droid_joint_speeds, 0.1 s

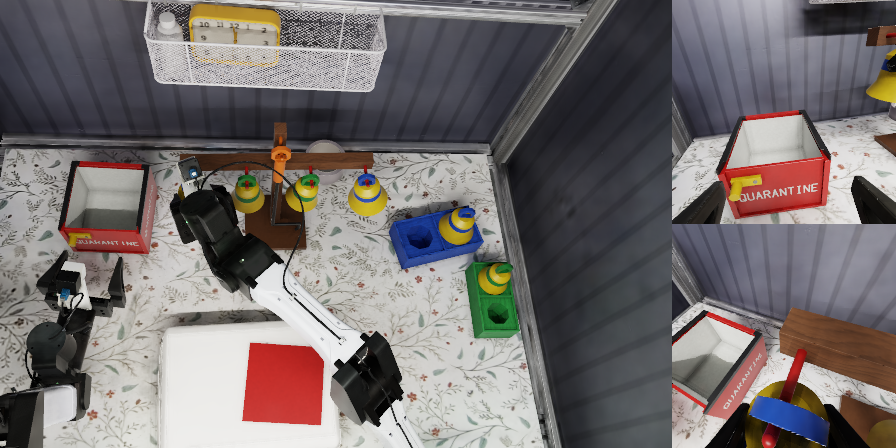R joints 43 135 128 -22 17 9, 519 111 221, 81 35 -47, 39 -92 0, 53. L joints 2 97 22 75 10 6, 415 289 159, 99 -13 0, -13 -99 -7, 92. Camera 2 -2 1205, 42 -13 -90, -6 -99 12

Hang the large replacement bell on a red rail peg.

[0.01, 0.04, 0.12, -0.08, 0.01, 0.00, 0.88, 0.00, 0.00, 0.00, 0.00, 0.00, 0.00, 0.00]
